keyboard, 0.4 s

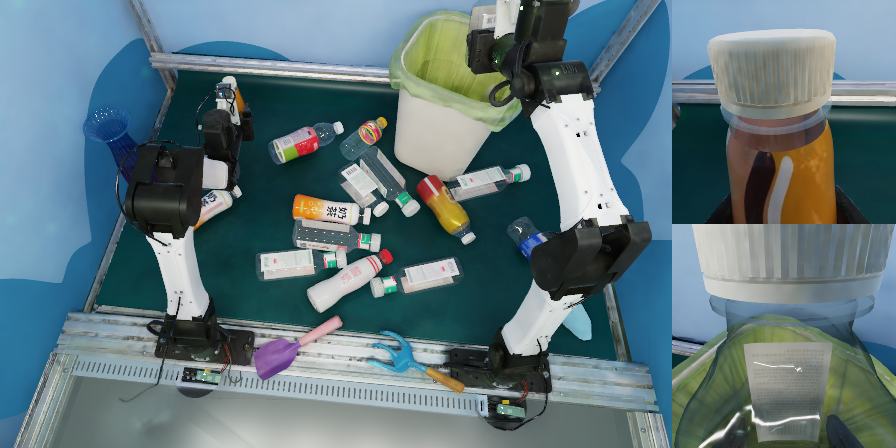R 280 516 653, -10 41 91, 99 -4 12, 48. L -243 775 722, -1 20 98, 100 2 0, 48. Camera 890, 1 89 46, 100 -1 0

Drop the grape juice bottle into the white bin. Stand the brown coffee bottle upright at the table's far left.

R> d3 f4 w7 i1 x12 L> d1 f17 x14
